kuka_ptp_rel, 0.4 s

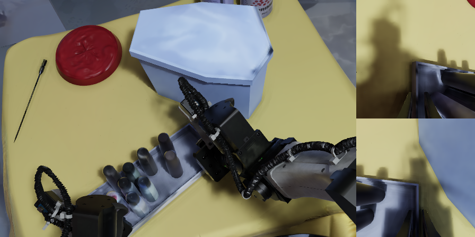R joints 34 100 39 13 2 1, 336 -12 20, 58 34 -74, 53 -85 2, 15. L joints -19 56 13 -13 -17 -53, 231 202 27, 62 10 -78, 53 -79 31, 18. Camera -7 0 860, 43 3 -90, -19 -97 -13

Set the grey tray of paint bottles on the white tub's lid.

R: GRIP(9.5)
L: PTP_REL {A1 0.16, A2 0.15, A3 0.19, A4 -0.18, A5 0.23, A6 0.23}
L: GRIP(11.2)
